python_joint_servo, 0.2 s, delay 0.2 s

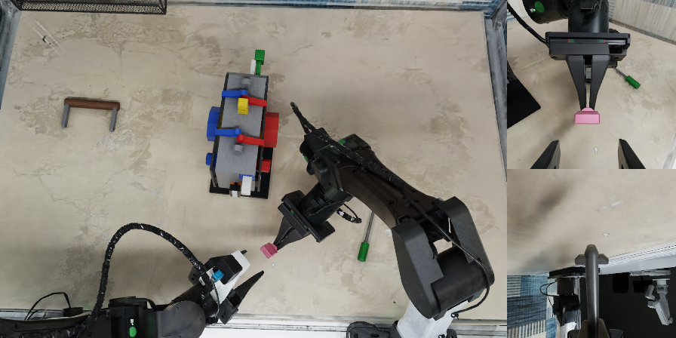R joints 27 108 67 -66 -49 70, 180 -65 86, -54 57 -62, -75 -66 5, 6. L joints -82 68 17 27 -30 -15, 128 -5 136, 60 -72 -35, -75 -66 6, 41. Camera 33 -11 1002, 30 0 -95, 3 -100 1
right.servo_j([0.476, 1.891, 1.170, -1.160, -0.859, 1.214])
right.gripper.move(0.006)
left.servo_j([-1.432, 1.178, 0.301, 0.471, -0.519, -0.259])
left.gripper.move(0.041)

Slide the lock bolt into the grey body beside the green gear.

right.gripper.move(0.000)
left.servo_j([-1.359, 1.310, 0.378, 0.497, -0.451, -0.230])
left.gripper.move(0.040)
